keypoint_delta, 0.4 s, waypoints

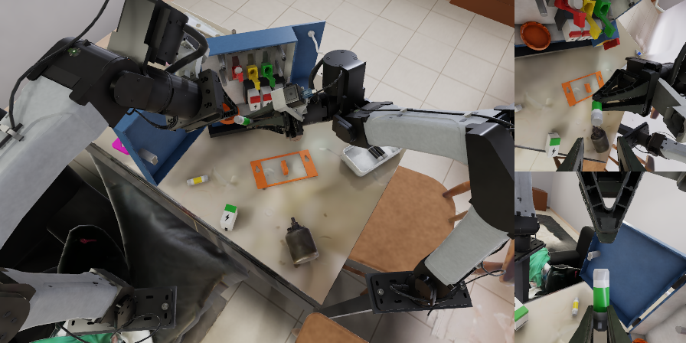R -1 484 365, -98 11 -17, -20 -36 91, 13. L -47 422 337, 55 75 37, 82 -57 -6, 33. Camera 693, 2 88 47, 100 -2 0

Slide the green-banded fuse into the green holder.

R500499499497497515502507490 L517525514493508495499502492
